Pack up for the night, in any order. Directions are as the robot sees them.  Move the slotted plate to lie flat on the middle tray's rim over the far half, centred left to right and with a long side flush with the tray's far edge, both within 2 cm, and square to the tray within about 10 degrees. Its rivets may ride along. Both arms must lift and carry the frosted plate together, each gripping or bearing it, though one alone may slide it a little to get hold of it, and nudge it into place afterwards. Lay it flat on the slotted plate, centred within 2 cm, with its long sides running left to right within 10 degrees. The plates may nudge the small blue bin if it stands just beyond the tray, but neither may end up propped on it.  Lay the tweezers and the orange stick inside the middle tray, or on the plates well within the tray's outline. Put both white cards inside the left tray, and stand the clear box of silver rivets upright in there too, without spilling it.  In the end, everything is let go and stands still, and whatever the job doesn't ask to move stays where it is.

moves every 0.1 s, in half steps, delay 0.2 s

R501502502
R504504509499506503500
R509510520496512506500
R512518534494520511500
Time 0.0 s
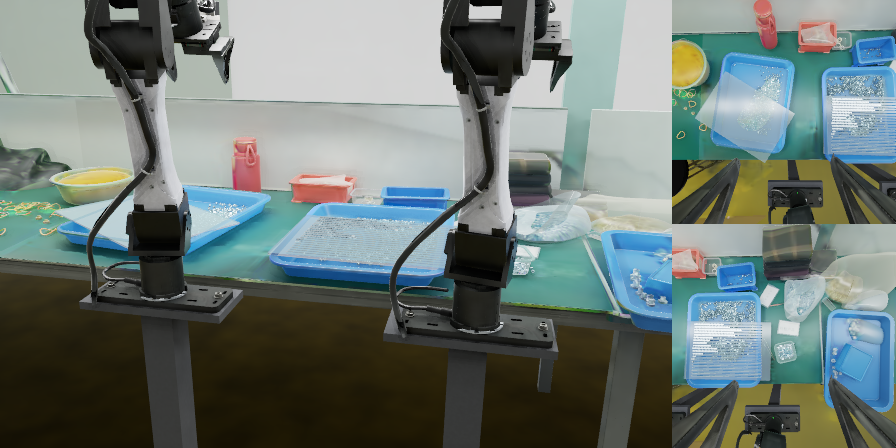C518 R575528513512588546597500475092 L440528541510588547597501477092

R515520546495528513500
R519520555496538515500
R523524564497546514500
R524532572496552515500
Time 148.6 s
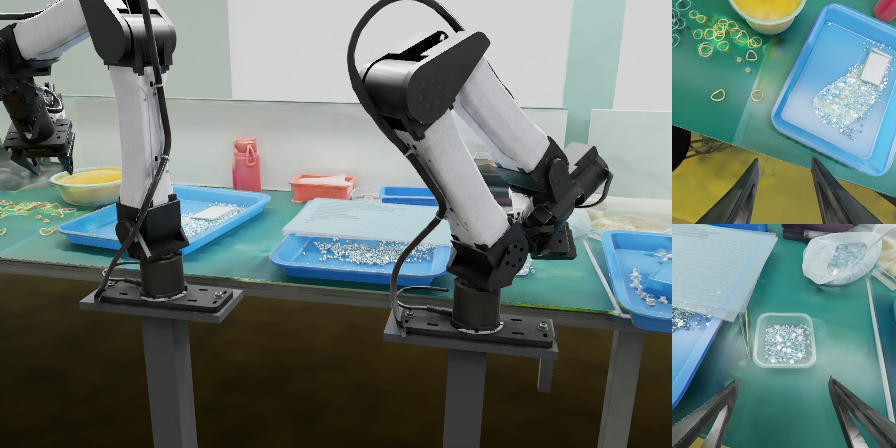C518 R575594498502567574600498499092 L373569534498583555600497508051

L496466506506504508500
L496466506506504508500
L496472506505502507500
L499478503504502505500
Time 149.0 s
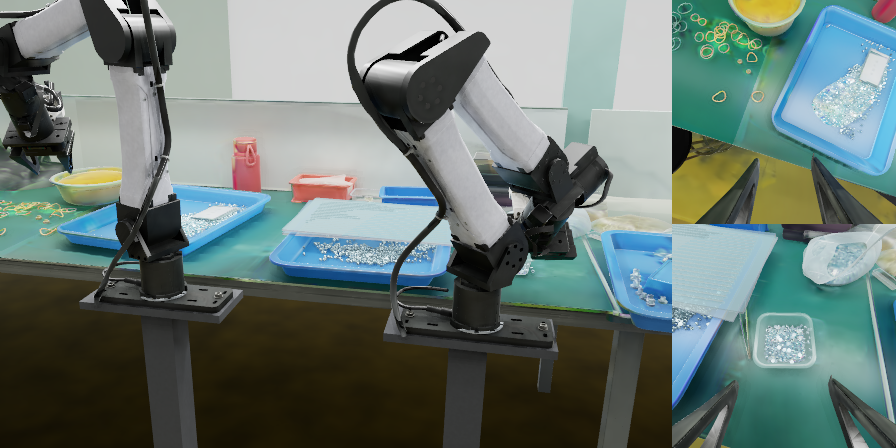C518 R575594498502567574600498499092 L373567535498583556600498506051

L501486502
L500490500
hold
hold
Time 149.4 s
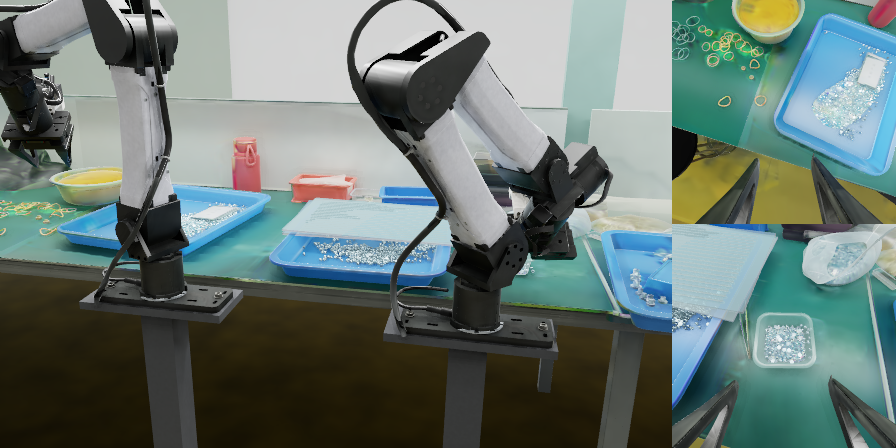C518 R575594498502567574600498499092 L373565535497582558600500506051

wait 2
R495512509
R491524519
R486534532498500505500
R485538541496502511500
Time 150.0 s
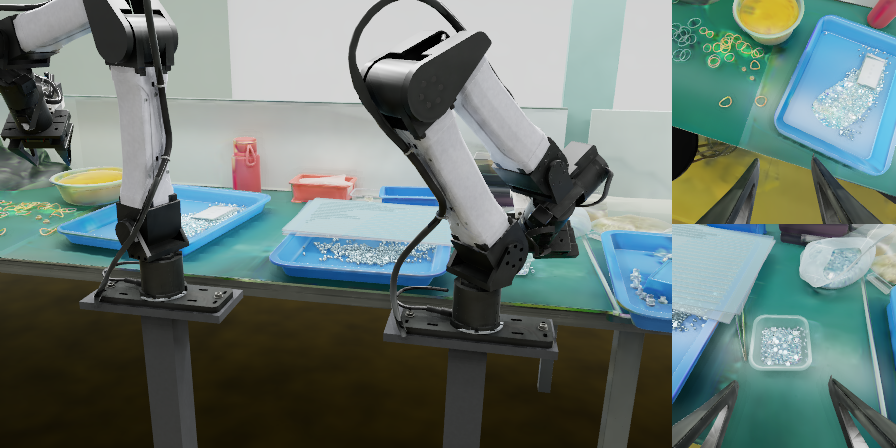C518 R576594500505565576600494499092 L372564535497582558600500506051

R494528548495506513500
R498520546493508514500
R502514545493508509500
R509504551498508505500
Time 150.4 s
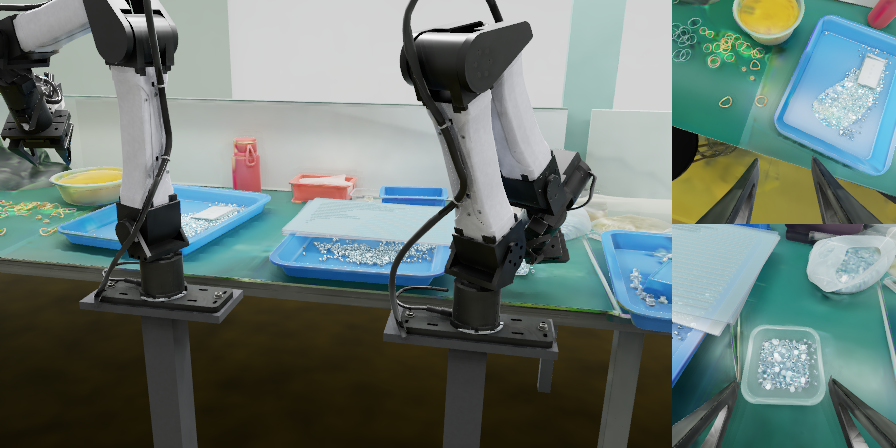C518 R574600507501567574600498501092 L372564535497582558600500506051

R510500548501506502500
R507500541499506503500
R504494529
R504492520
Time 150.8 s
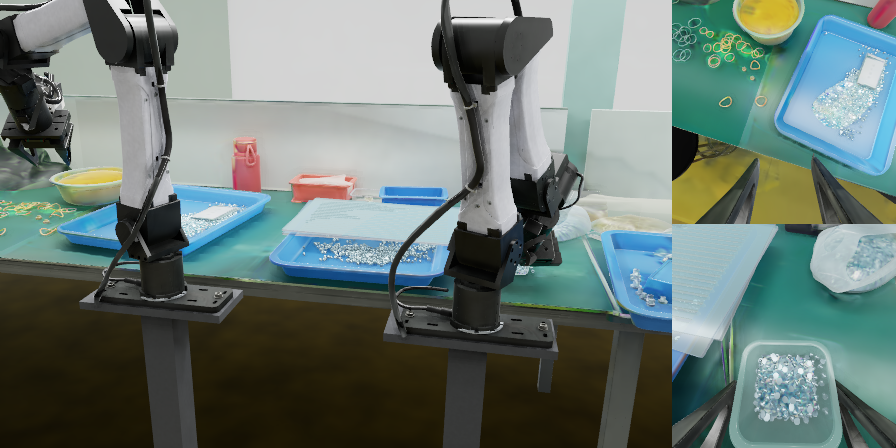C518 R575603513501568573600499500092 L372564535497582558600500506051

R504490515503504501495
R504488515504502500495
R502490514503500501494
R501490513503500501494
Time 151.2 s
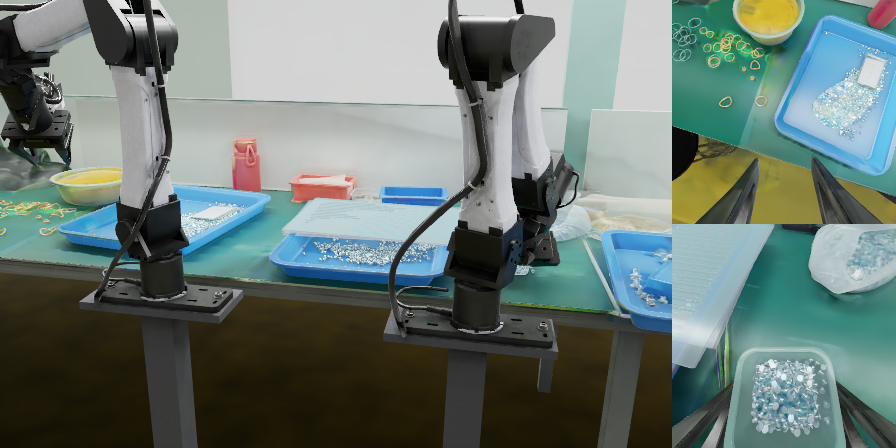C518 R575603514502568573600499498087 L372564535497582558600500506051

R501490513502500499494
R501494508502500499494
R500496504502500499494
R500496504502500499495
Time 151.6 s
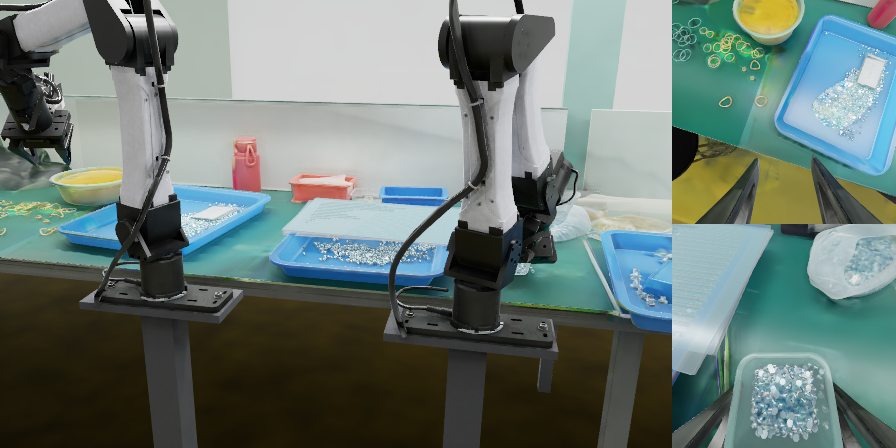C518 R575602515502568573600499498081 L372564535497582558600500506051

R502496504502500499495
R507478510502498499507
R511462515
R511434515
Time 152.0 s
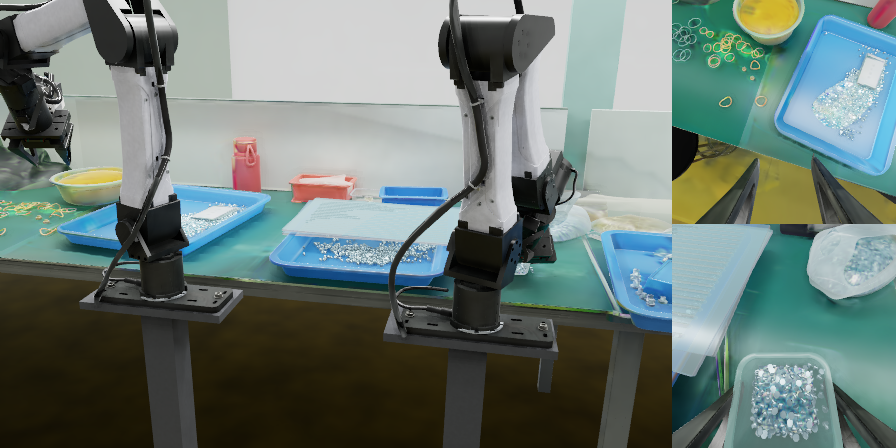C518 R575602515501569572600501497080 L372564535497582558600500506051

R511410515508498494500
R506406508510498493500
R498416501512498493500
R497448497508498494500
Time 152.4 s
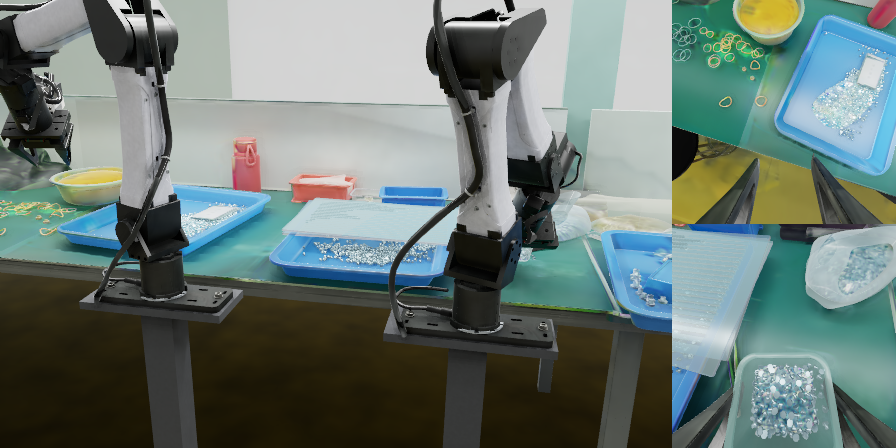C518 R576592516501570571600502497080 L372564535497582558600500506051

R500468500508498494500
R502482504506498498500
R502484504506498498500
R502484504506498498500
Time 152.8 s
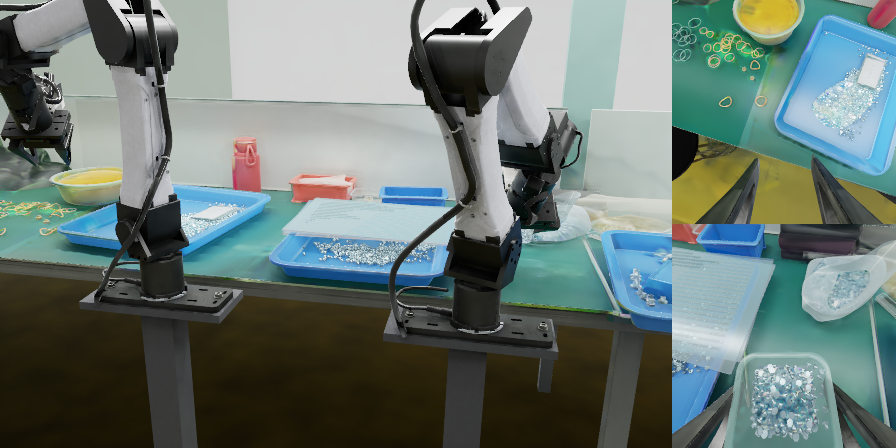C518 R575588515502569572600500497080 L372564535497582558600500506051

R502484504506498498500
R502486504506498498500
R500490504
R499494503
R499496503
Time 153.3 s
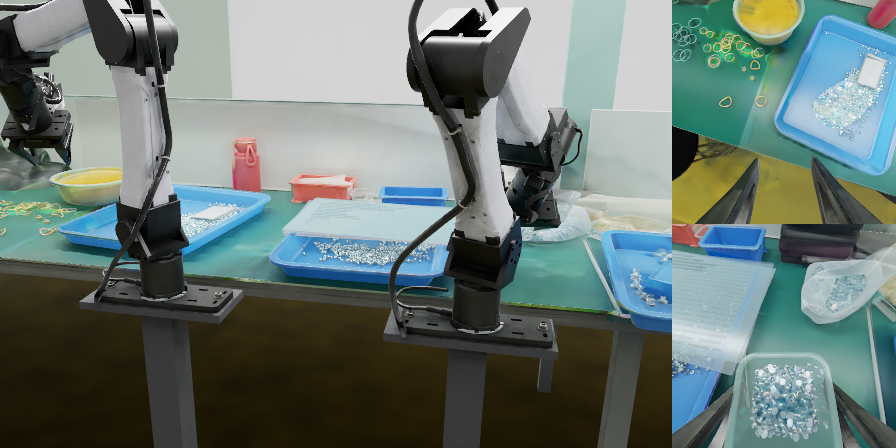C518 R575586515502568573600500498080 L372564535497582558600500506051

hold
hold
hold
hold
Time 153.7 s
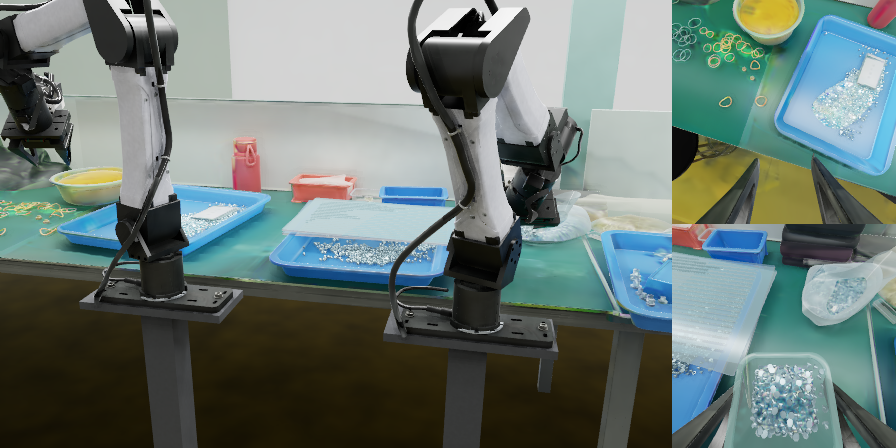C518 R575585516501567574600500499080 L372564535497582558600500506051

R502498504
R497492514499498498500
R494486531497496499500
R488482549496492500500
R481486562493492503500
R470486578489492505500
R458484594488492503500
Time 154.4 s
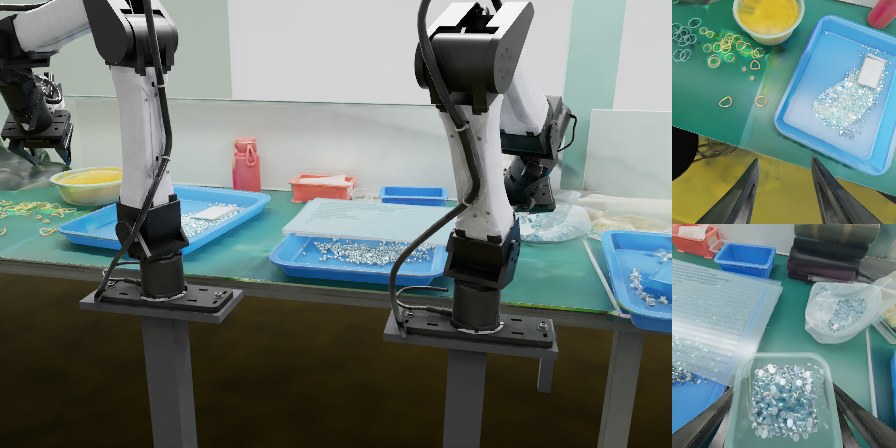C518 R572580526496566575600498508080 L372564535497582558600500506051

R444484609488492503500
R426488617487492501500
R405492623487492501500
R382498626489492500500
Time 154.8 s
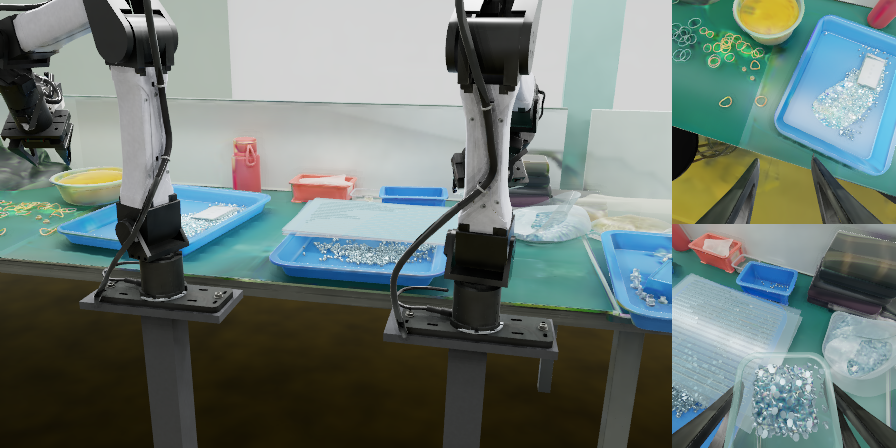C518 R559574546486568572598498521080 L372564535497582558600500506051

R357504624489492500500
R334514615490492498500
R308522601490492498500
R290530583493492499500
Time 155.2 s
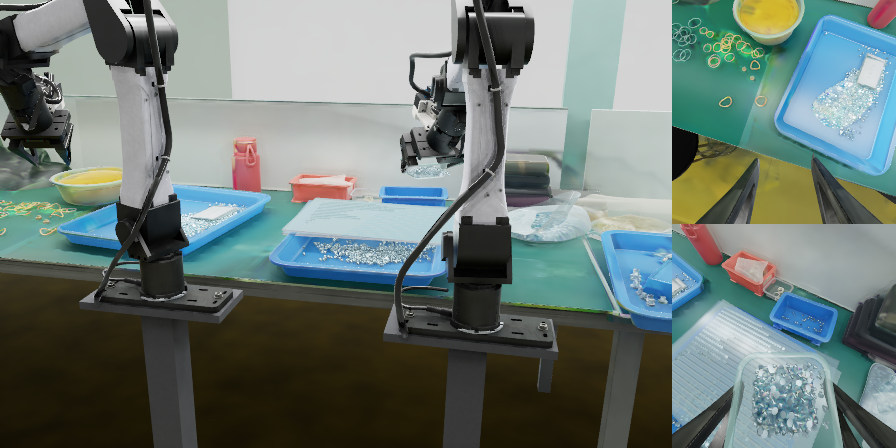C518 R535570565476569569594498534080 L372564535497582558600500506051

R277538563495494498500
R268546536495494498500
R265552511495496498500
R270558487497496497500
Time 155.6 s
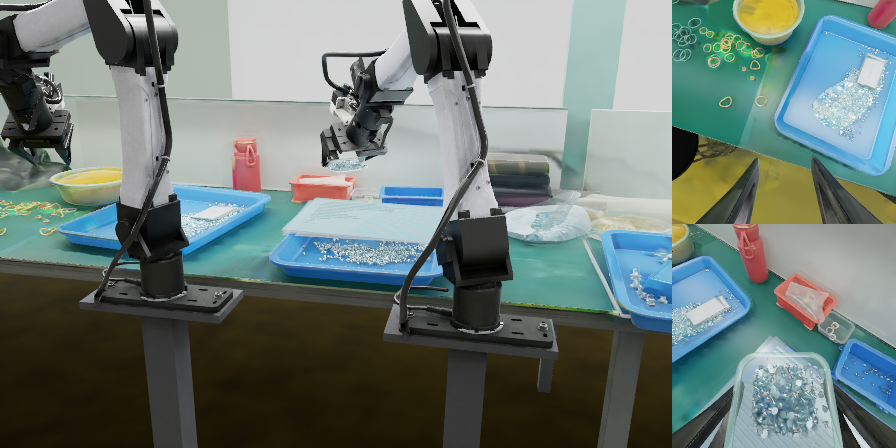C518 R486573577464568563587499550080 L372564535497582558600500506051

R283562466499498498500
R300564449499500498500
R323566437499502498500
R348562434499504498500
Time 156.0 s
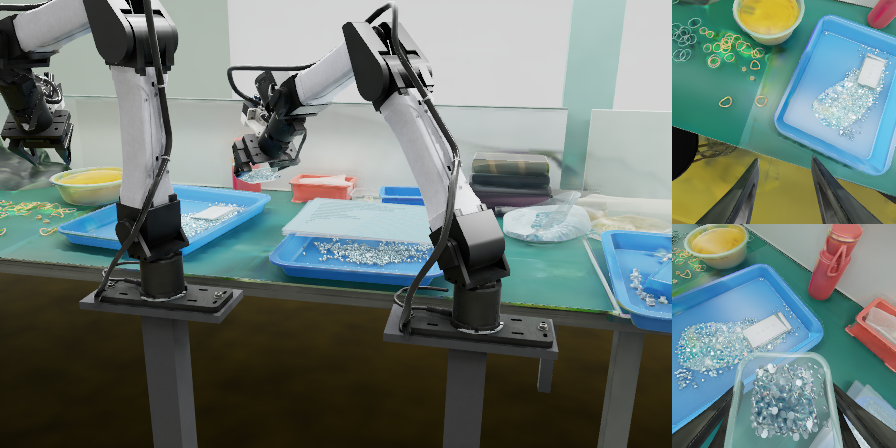C518 R449578570456567560580500559080 L372564535497582558600500506051

R375560436499504498500
R406554447501506497500
R437550459500510496500
R467542479500512496500
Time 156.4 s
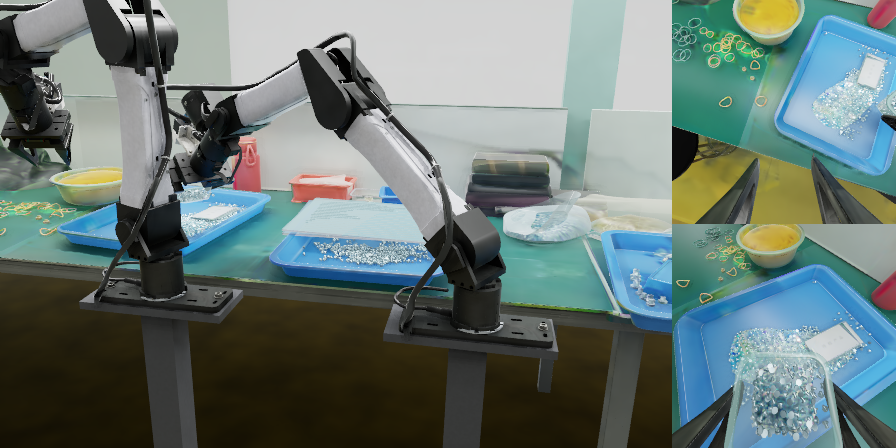C518 R422584556450566556575501566080 L372564535497582558600500506051

R495536498499514494500
R508532509499514494500
R514530513499514494500
R514532513499512494500
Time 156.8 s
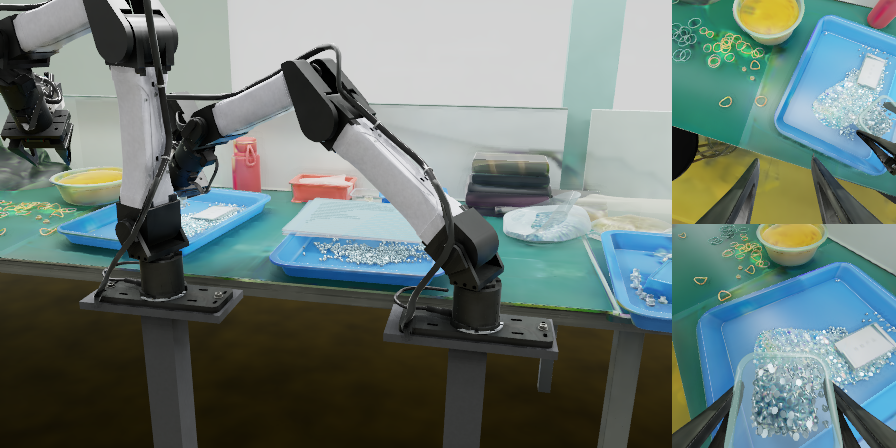C518 R416585552450566556575502566080 L372564535497582558600500506051

R514534512499512494500
R514534512499512494500
R513530510499510494500
R509520505500506496500
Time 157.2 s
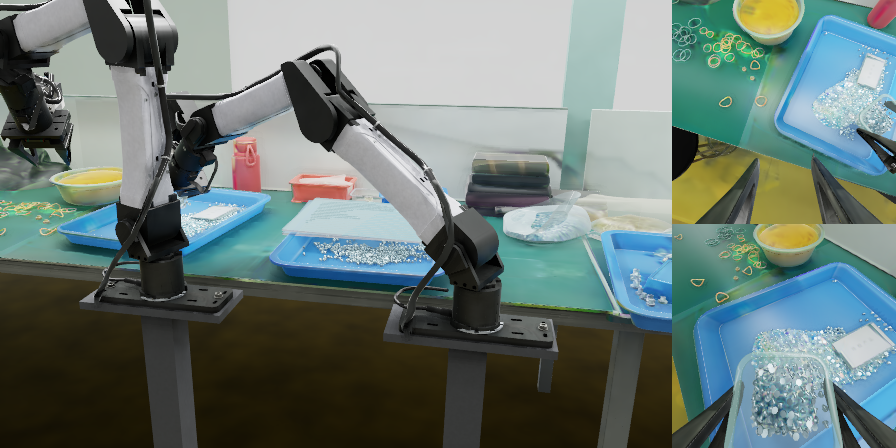C518 R417588553453567558577501563080 L372564535497582558600500506051

R503506503
hold
hold
hold
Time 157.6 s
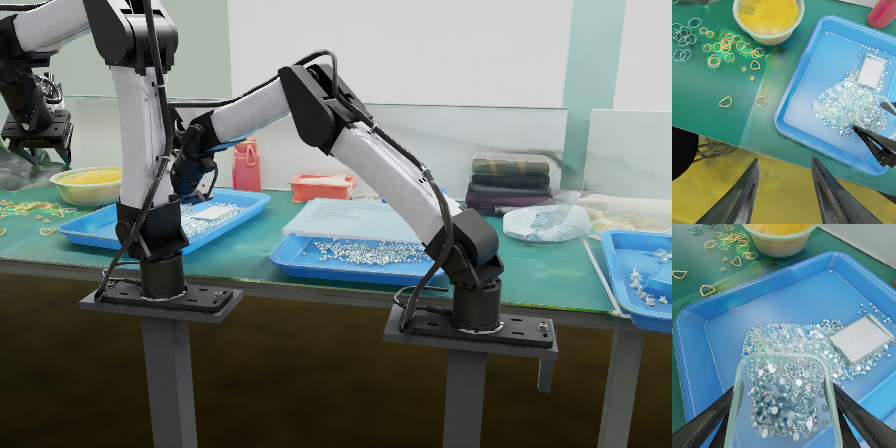C518 R418590553455567559579499561080 L372564535497582558600500506051

hold
R494504502
R490510507
R481524512
R477538517
R481548512
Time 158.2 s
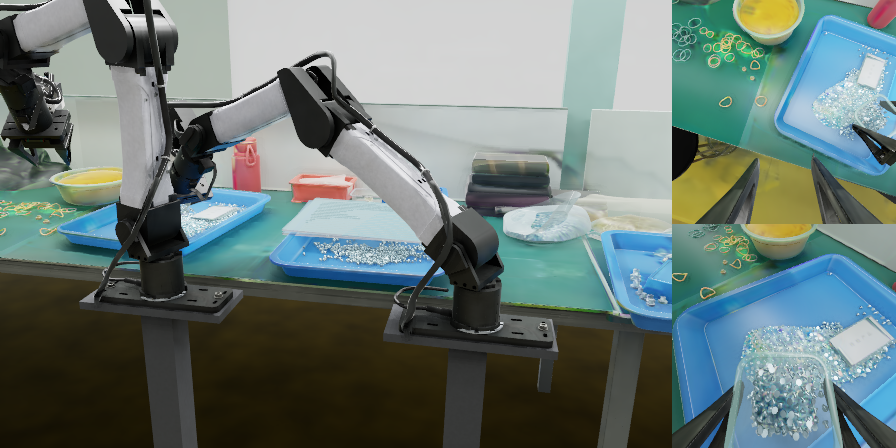C518 R416590555454566560579500561080 L372564535497582558600500506051

R488550507
R493542505
R492532506
R492520506
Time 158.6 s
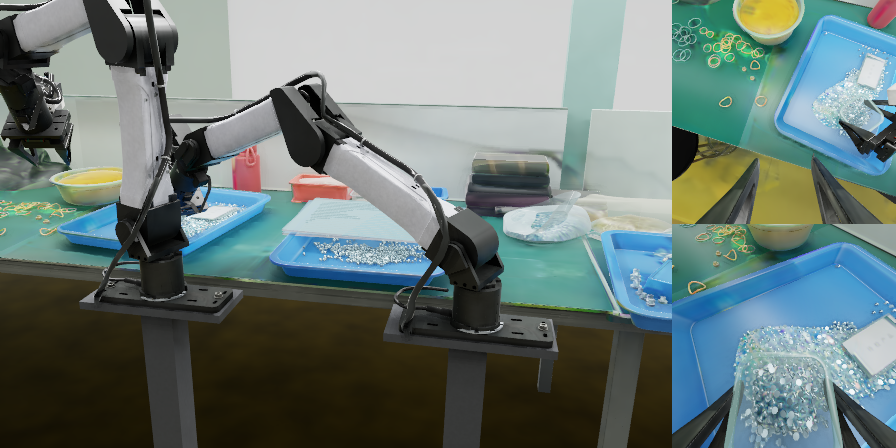C518 R414598556455568559579499561080 L372564535497582558600500506051

R493514505
R494506502
R496506502
R496506500500498500514
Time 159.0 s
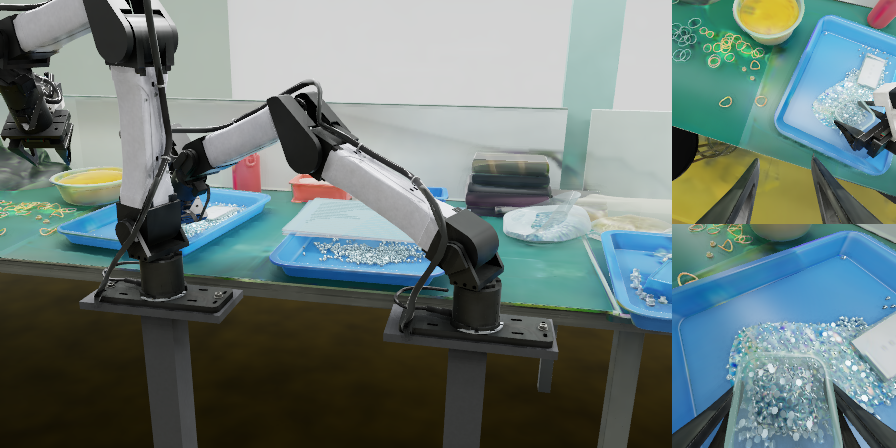C518 R413601557455567559579499561080 L372564535497582558600500506051

R497506499500498500512
R497506499500498500507
R503516497
R502516495
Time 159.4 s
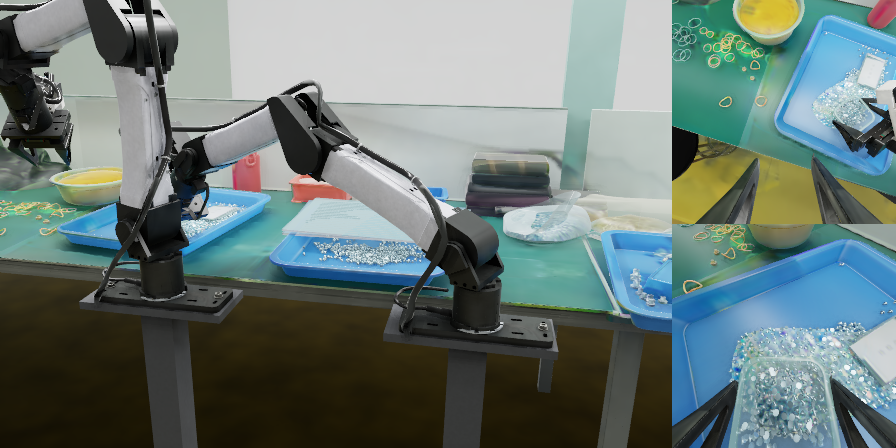C518 R413599558454566560579500561092 L372564535497582558600500506051

R502516495
R509502490
R515486485
R525462478
R527418476
R527404476502498504495
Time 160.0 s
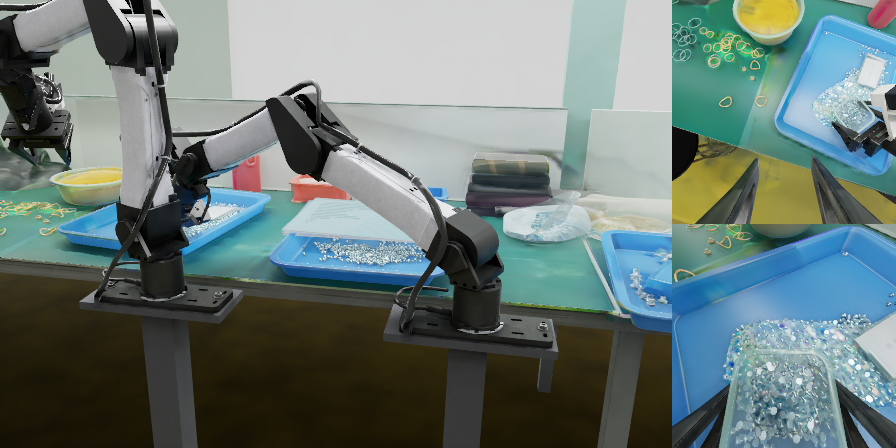C518 R415602556456568558579499561092 L372564535497582558600500506051

R521392478504498505495
R516402482505498507494
R514418483504500505494
R513438484503500503494
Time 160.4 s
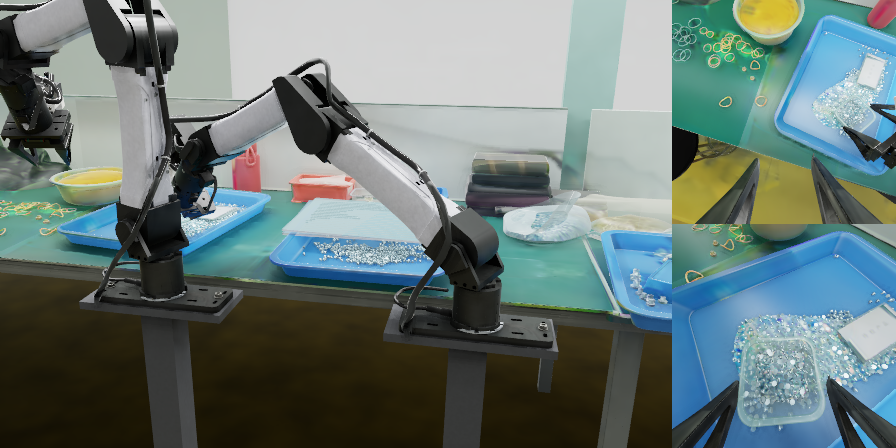C518 R418593553456568558579499561084 L372564535497582558600500506051

R513448484502500504494
R510454487502500504494
R506452489503500503494
R503450492504500505494
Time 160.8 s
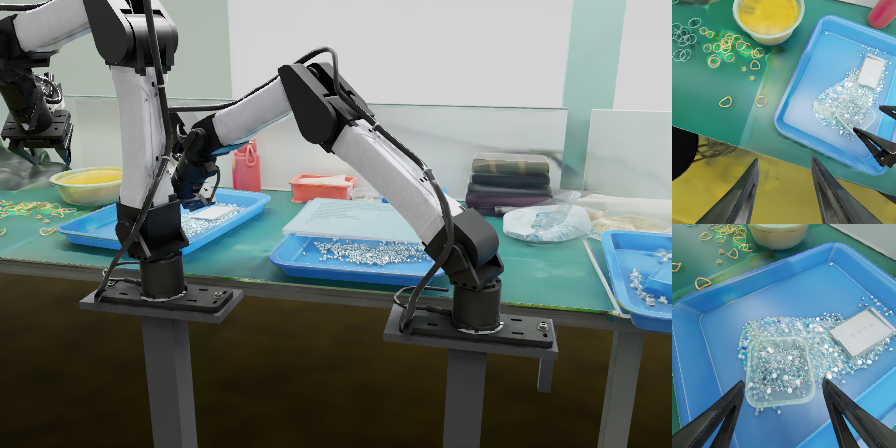C518 R420592552456569558579499561075 L372564535497582558600500506051

R503448492504500505494
R503448492504500505494
R501448493504500505494
R499452494504500505494
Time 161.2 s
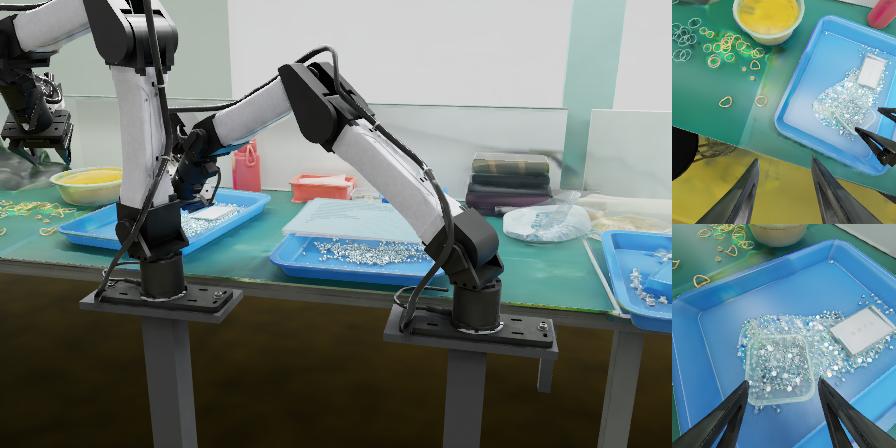C518 R420592552456569558579499561067 L372564535497582558600500506051

R500468496503500503494
R500492496500500500494
R503510497499500498494
R502514499497500497494
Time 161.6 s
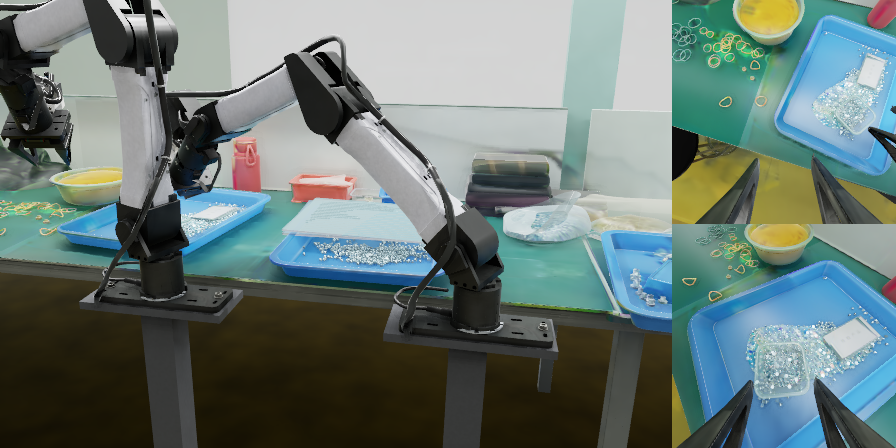C518 R420584551454566559579500561057 L372564535497582558600500506051

R500510500499500498494
R498504501500500500494
R497502503501500502494
R496502502501500502494
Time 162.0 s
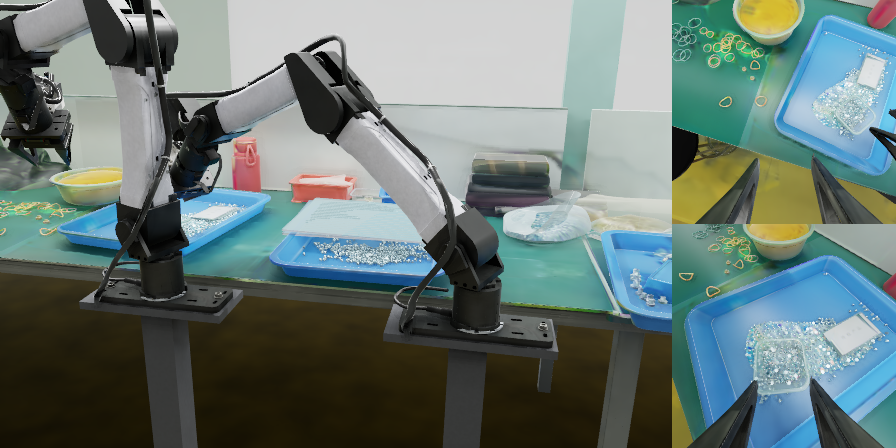C518 R421585551455567559579499561048 L372564535497582558600500506051

R496502502500500500494
R498504501500500500494
R498504501500500500494
R498504501500500500494
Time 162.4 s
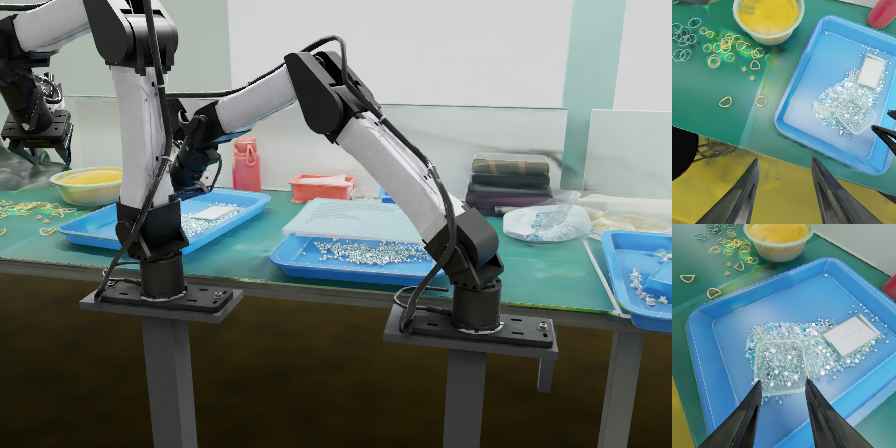C518 R420585551455567559579499561039 L372564535497582558600500506051

R498504501500500500494
R498504501500500500495
hold
R498504501
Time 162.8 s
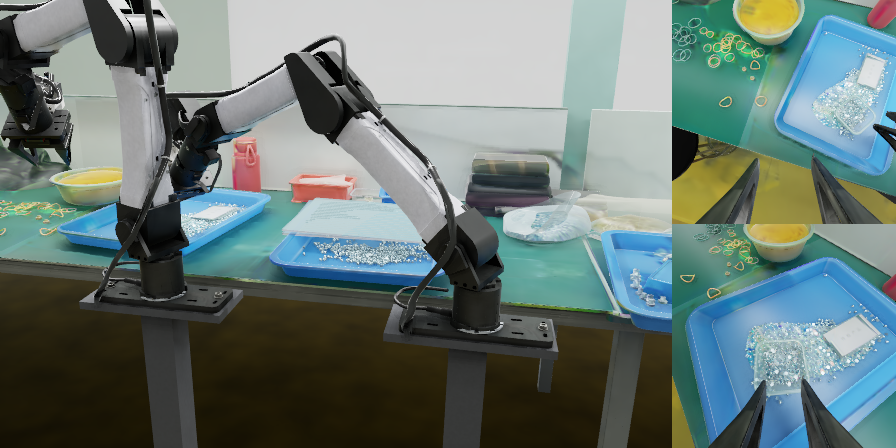C518 R420585551455567559579499561032 L372564535497582558600500506051

R498504501
R509502507
R543500525498504494500
R595498549495506489500
R658494569492510482500
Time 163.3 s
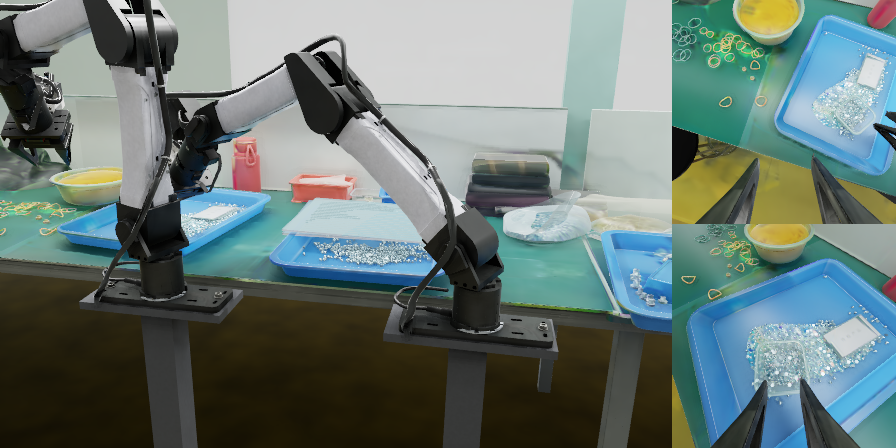C518 R421586552455567559579499561031 L372564535497582558600500506051

R724476587491514478500
R765448585491516478500
R788438558489514479500
R799450518487510480500
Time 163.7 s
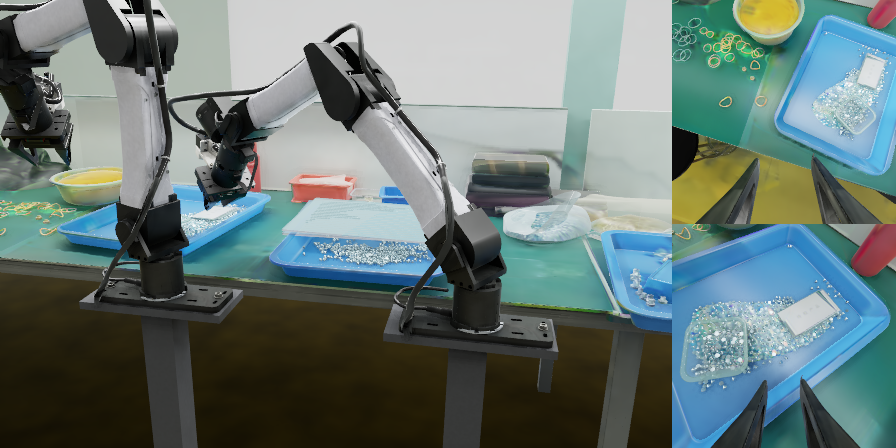C518 R459587565474577557586492551031 L372564535497582558600500506051

R804470472481508482500
R699484463485500489500
R688492435483500492500
R695504397478502494500
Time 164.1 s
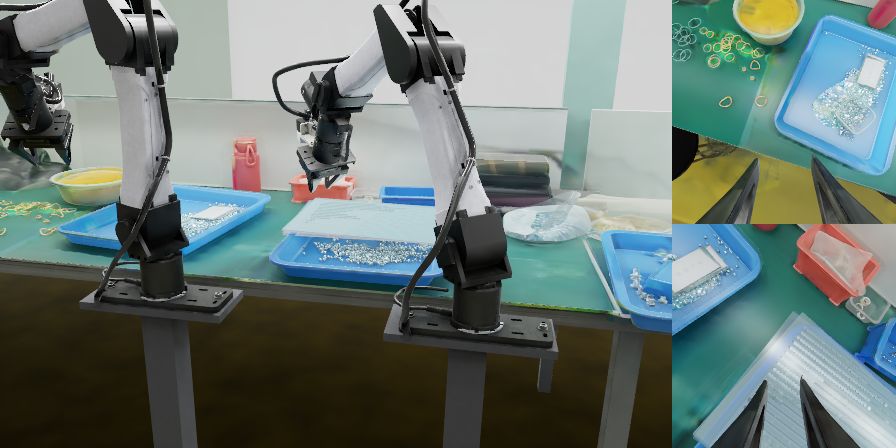C518 R503582567488584553590487540031 L372564535497582558600500506051

R727514355472506495500
R717508346478512499500
R667516335480506504500
R618526332480502509500
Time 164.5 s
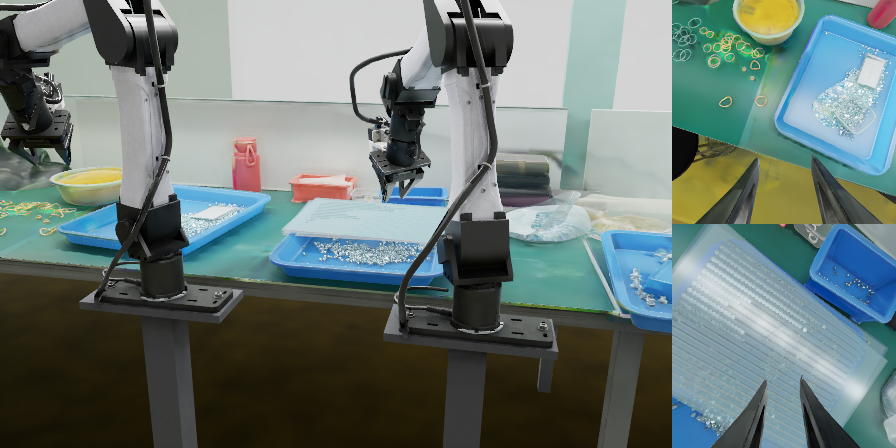C518 R542584544497592540594489532031 L372564535497582558600500506051

R583532343482500510500
R552530367488500512500
R527526395491498510500
R509518429494496511500
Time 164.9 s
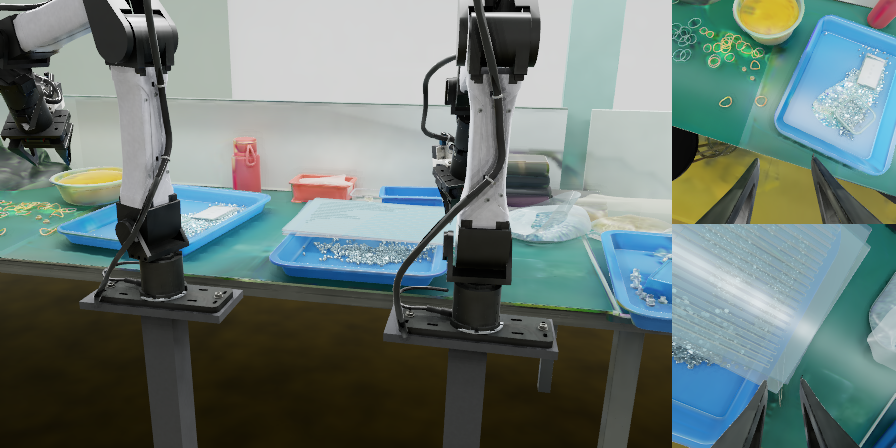C518 R558588522498595532596493527031 L372564535497582558600500506051

R497512458498494510500
R492508475499494507500
R490506481499496507500
R492506482499496507500
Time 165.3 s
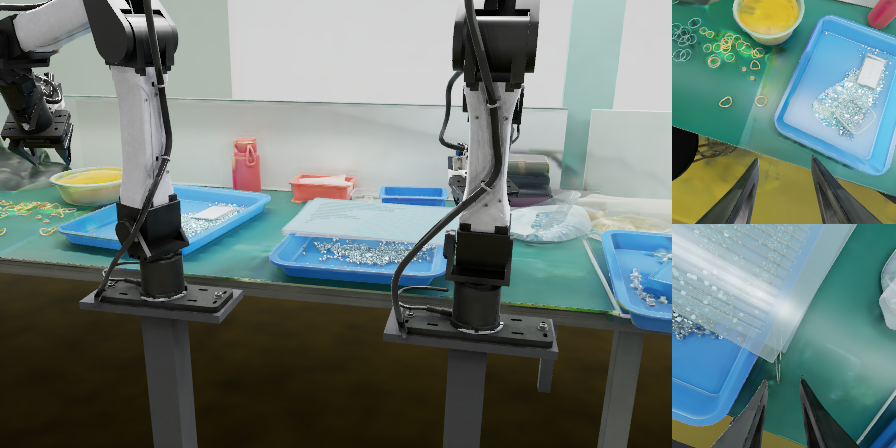C518 R560589515496595530596495527031 L372564535497582558600500506051

R492506482499498507500
R492506482499498507500
R492504486498498505500
R494502492
